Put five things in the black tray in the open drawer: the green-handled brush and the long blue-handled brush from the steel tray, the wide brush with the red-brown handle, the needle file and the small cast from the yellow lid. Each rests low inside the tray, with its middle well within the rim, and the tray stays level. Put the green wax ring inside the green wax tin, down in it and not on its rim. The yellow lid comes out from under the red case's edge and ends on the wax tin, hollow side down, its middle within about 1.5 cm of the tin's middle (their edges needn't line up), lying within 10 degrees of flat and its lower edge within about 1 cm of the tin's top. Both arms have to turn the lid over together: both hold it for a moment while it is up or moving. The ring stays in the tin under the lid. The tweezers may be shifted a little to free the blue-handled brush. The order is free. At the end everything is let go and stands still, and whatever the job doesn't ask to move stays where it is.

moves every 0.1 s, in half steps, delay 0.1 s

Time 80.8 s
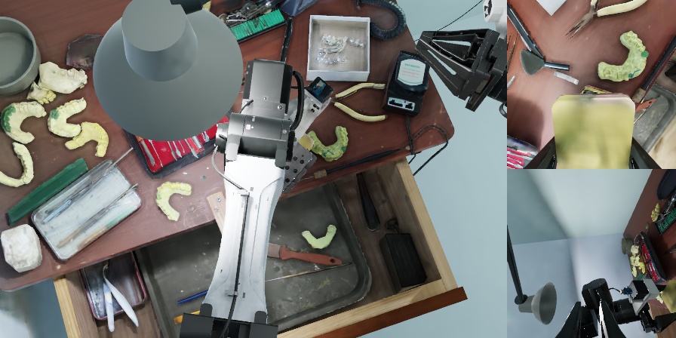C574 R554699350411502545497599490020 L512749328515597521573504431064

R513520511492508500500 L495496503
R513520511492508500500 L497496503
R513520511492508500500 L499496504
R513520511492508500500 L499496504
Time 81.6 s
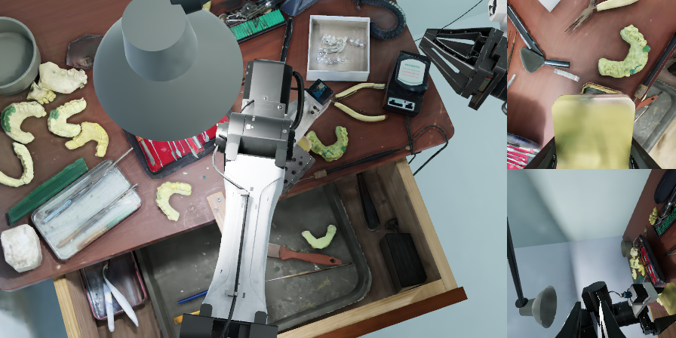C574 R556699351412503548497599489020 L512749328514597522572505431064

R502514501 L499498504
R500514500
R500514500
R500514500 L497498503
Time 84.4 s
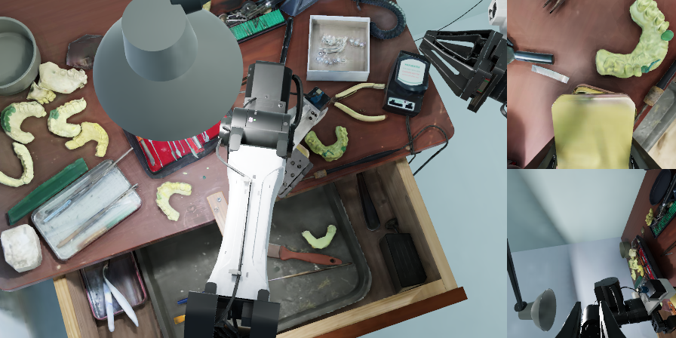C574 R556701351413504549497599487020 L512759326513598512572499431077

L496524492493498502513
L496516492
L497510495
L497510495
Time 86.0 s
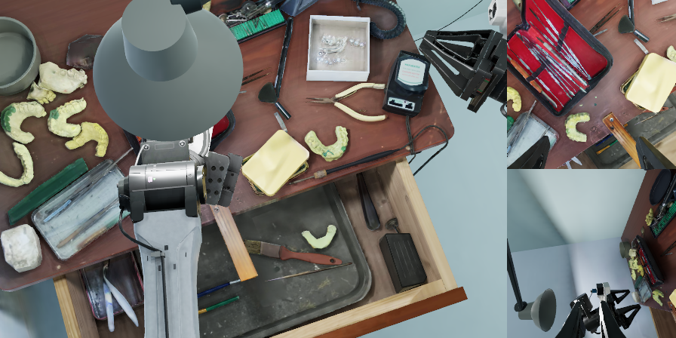C574 R556701351413504549497599487020 L476735318505591540599501487084

L413468477528440486500
L438466489526454489500
L467468504523472495500
L485474508518484497500
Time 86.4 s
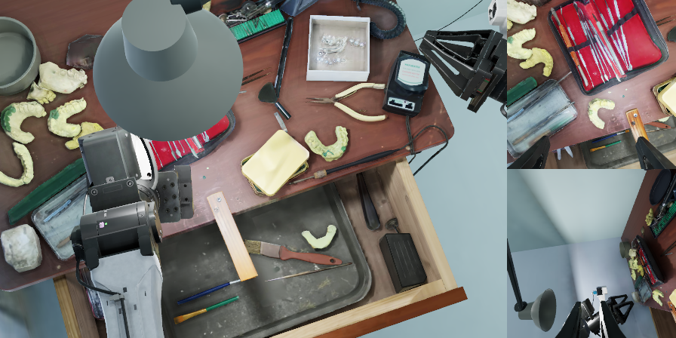C574 R556701351413504549497599487020 L467734314500589546600496508084

L493476508513492500500
L494476506512494502500
L494476505510496501500
L494476505510496501500
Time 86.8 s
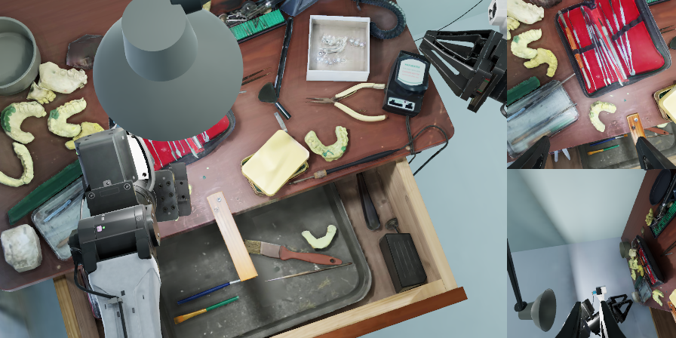C574 R556701351413504549497599487020 L467734315500588547599495510084

L494476505510496501500
L494476505510496501500
L494476505510496501500
L494476505510496501500
L494476505510496501500
L495478503510496503500
L495482503508498502500
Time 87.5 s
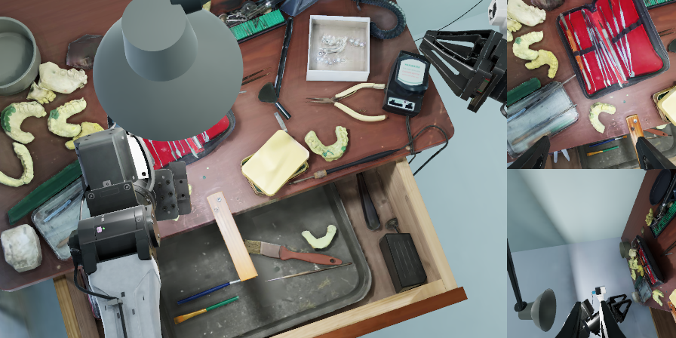C574 R556701351413504549497599487020 L467731315499587550599495511084

L496494501
L496504499
L497506497
L497506497
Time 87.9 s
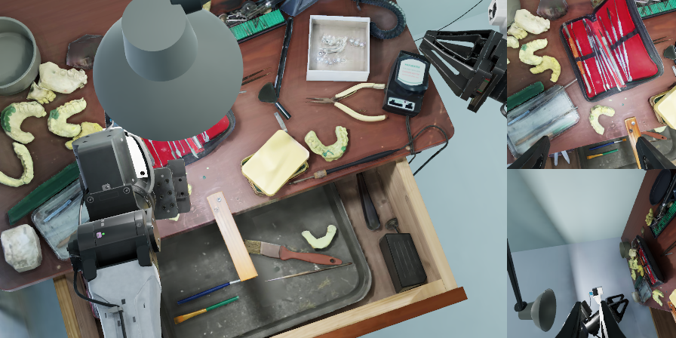C574 R556701351413504549497599487020 L467731315499586551599495511084

L497506497
L497506497
L497506497
L497506497
L497506497
L497506497
L499504497
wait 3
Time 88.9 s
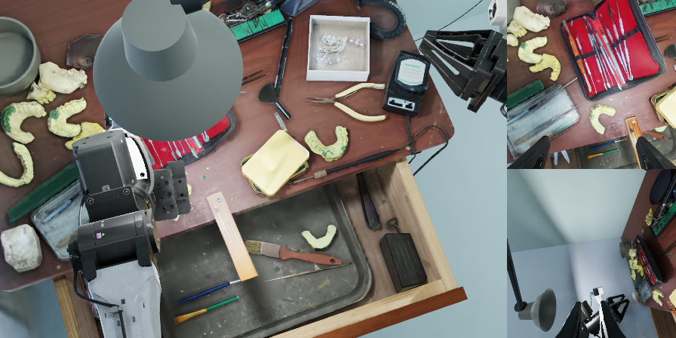C574 R556701351413504549497599487020 L467731315499586551599495511084

hold
hold
hold
hold
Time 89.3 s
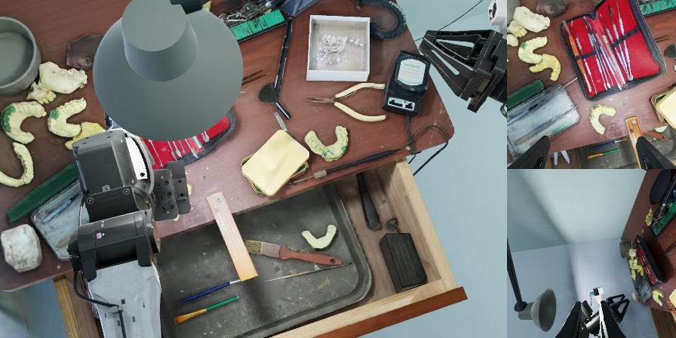C574 R556701351413504549497599487020 L467731315499586551599495511084

hold
hold
hold
hold
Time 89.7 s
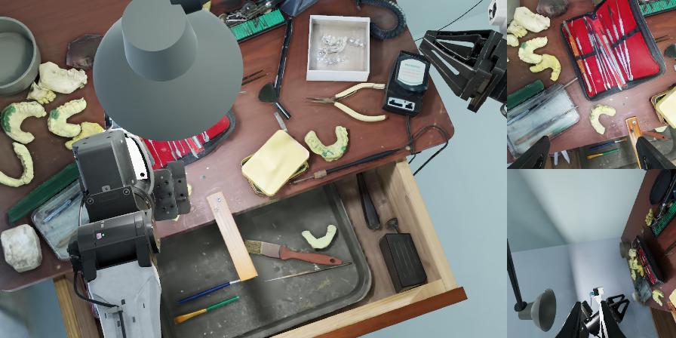C574 R556701351413504549497599487020 L467731315499586551599495511084

hold
hold
hold
hold
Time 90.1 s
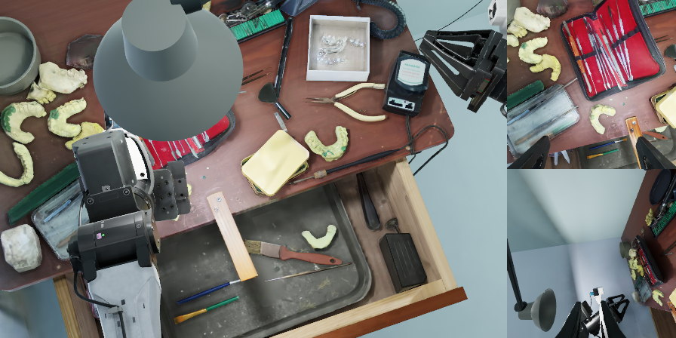C574 R556701351413504549497599487020 L467731315499586551599495511084

done
